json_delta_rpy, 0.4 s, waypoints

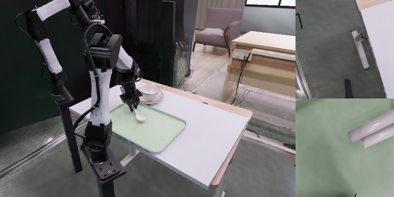R 275 -90 18, 13 4 -99, 99 -8 13, 16. L 274 355 301, 44 -1 -90, 1 -100 2, 92. Camera -160 -867 578, 49 72 -49, 83 -56 0

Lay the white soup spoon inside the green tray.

{"right": {"position": {"x": -5.9, "y": -7.5, "z": -0.5}, "rotation": {"roll": -0.1, "pitch": -0.9, "yaw": -0.7}, "grip": 0.00}, "left": {"position": {"x": 0.0, "y": 0.0, "z": 0.1}}}
